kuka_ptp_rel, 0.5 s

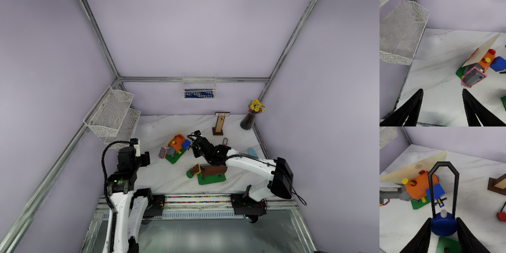R joints 57 86 67 -27 23 25, 280 8 197, 67 32 -67, 40 -92 -5, 41. L joints 5 33 51 -57 -1 -1, 202 325 249, 77 8 -64, 10 -99 0, 71. Camera -125 63 892, 63 -2 -77, -1 -100 1

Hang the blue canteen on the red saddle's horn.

R: PTP_REL {A1 5.65, A2 13.11, A3 17.79, A4 -15.70, A5 -3.75, A6 6.70}
R: GRIP(0.0)
L: GRIP(71.3)
